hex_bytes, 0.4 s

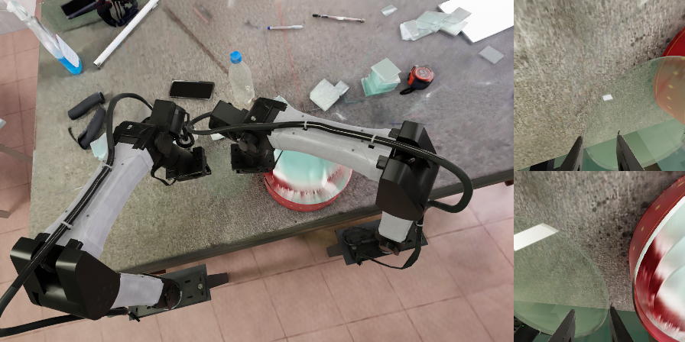R -78 648 236, -22 97 -4, 97 22 10, 29. L -201 650 232, 25 97 6, 96 -25 10, 29. Camera 776, -8 94 34, 100 9 0

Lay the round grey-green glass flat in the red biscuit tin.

7F9A5772C80E7F77F9B19826A6B8F47FB7F880DB32
